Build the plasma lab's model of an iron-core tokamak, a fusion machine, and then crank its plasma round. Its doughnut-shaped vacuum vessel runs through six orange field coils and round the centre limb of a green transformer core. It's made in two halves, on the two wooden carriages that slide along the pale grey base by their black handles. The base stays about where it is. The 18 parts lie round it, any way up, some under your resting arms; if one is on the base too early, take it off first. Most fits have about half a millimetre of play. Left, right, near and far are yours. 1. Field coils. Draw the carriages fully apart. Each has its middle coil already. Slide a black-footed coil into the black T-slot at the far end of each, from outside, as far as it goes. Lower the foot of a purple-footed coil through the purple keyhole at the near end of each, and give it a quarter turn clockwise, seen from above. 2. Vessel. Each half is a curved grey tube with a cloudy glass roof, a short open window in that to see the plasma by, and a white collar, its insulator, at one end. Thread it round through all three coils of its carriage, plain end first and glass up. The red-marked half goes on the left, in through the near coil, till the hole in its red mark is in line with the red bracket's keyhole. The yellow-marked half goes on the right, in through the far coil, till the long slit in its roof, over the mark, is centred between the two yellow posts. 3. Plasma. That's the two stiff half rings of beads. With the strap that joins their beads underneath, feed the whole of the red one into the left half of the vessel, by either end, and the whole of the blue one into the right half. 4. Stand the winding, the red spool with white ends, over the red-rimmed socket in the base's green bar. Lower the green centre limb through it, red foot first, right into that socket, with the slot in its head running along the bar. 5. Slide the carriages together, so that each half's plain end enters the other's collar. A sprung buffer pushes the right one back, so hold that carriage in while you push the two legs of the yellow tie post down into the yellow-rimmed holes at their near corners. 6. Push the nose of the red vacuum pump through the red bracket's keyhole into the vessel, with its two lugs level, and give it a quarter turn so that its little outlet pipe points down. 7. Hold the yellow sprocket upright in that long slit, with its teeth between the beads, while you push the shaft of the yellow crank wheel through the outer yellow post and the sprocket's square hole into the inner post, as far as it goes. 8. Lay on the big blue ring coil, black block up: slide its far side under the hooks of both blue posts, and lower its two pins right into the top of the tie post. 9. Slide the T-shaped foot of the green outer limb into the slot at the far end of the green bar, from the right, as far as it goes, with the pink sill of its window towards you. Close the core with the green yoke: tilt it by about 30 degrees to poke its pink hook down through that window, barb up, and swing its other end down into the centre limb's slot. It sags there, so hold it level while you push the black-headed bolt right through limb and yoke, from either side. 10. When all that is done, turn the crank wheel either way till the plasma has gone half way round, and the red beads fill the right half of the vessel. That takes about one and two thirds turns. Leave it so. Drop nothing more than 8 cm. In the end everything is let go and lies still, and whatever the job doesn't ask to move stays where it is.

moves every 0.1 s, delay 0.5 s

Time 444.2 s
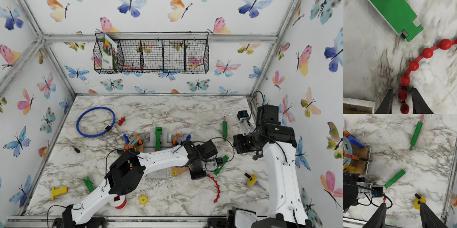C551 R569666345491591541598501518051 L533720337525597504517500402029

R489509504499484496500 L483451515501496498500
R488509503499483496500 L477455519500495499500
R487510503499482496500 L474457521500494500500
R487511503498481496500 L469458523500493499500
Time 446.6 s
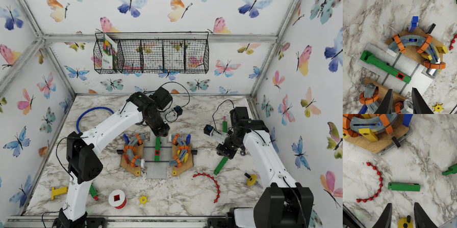C551 R554683348480596519556495583034 L491677367526595516552500414029

R487511493498482499500 L458484500500492499500
R490510494498486499500 L466486501501493499500
R489509493498485500500 L465485499501493499500
R488509493498484500500 L463487496501493499500
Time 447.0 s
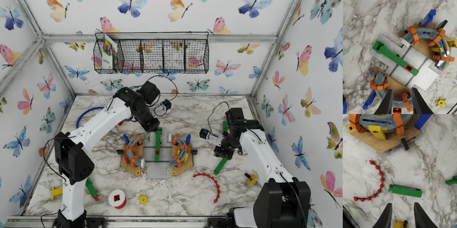C551 R550686347479596515543495590034 L479672371525595519559500420029

R487511492497482500500 L456486496500491499500
R489509492497486500500 L464487497501492499500
R490509491497485500500 L465487494501492499500
R489510490497484500500 L464489490500492499500
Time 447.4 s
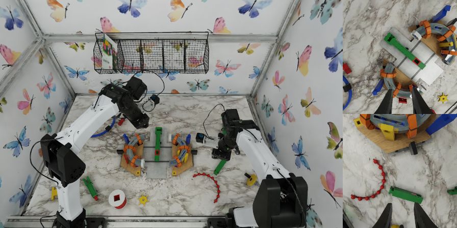C551 R548689347478597512531496595034 L469669372525594522566500425029

R487512489497482499500 L457489490500491499500
R490509490497486500500 L465489492501492499500
R491509490497486500500 L467490489501492499500
R491509490497485500500 L466491486501492499500
